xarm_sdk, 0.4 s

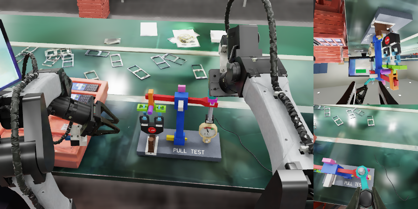R 343 -157 298, 74 9 -67, 13 -99 1, 19. L 274 128 190, 22 -79 -57, 97 26 2, 36. Camera -262 -45 730, 76 8 -64, 10 -99 0
right.set_servo_cartesian([343.2, -156.8, 297.7, 179.2, -48.0, 8.1])
right.set_gripper_position(169)
left.set_servo_cartesian([273.6, 128.1, 190.1, 178.2, 55.1, 103.4])
left.set_gripper_position(327)

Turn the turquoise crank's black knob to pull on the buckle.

right.set_servo_cartesian([350.1, -123.4, 307.5, 183.4, -51.0, 8.7])
right.set_gripper_position(0)
left.set_servo_cartesian([273.4, 128.0, 189.9, 178.1, 55.1, 103.4])
left.set_gripper_position(329)
